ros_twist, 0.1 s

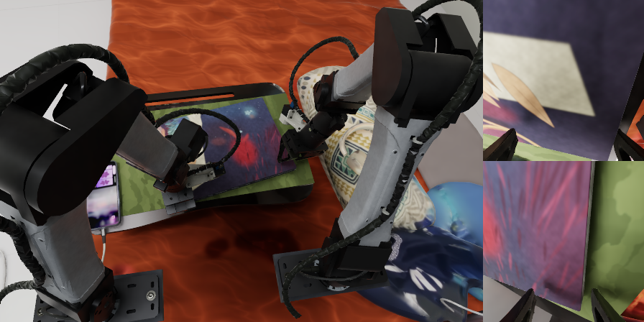R 290 -212 33, -7 35 -94, 18 -92 -35, 55. L 243 83 32, 22 5 -97, -96 -18 -23, 93. Camera -23 7 706, 42 -12 -90, -14 -99 7

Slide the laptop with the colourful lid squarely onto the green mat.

right_twist: {linear: {x: 0.000, y: 0.000, z: 0.000}, angular: {x: 0.00, y: 0.00, z: 0.00}}
right_gripper: {position: 0.056}
left_twist: {linear: {x: 0.000, y: 0.000, z: 0.000}, angular: {x: 0.00, y: 0.00, z: 0.00}}
left_gripper: {position: 0.093}
